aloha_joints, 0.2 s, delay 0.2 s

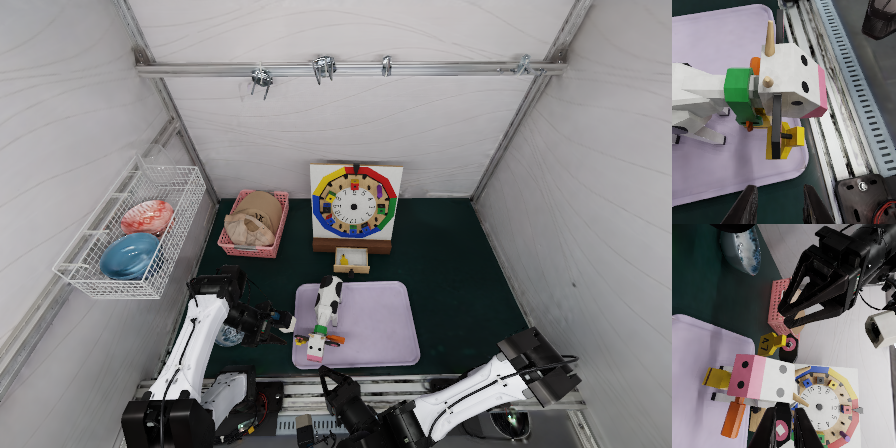R joints 115 91 53 1 70 -49, 16 87 191, 76 60 -24, 25 6 97, 14. L joints 3 61 50 -89 44 110, 108 191 170, -12 -70 -70, -98 19 -2, 27. Camera -121 64 881, 64 -1 -77, -2 -100 0
[0.047, 1.065, 0.870, -1.549, 0.773, 1.914, 0.30, 2.011, 1.594, 0.917, 0.011, 1.221, -0.858, 0.15]

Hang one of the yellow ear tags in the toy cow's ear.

[0.052, 1.065, 0.862, -1.561, 0.762, 1.926, 0.30, 2.011, 1.594, 0.917, 0.011, 1.221, -0.858, 0.16]
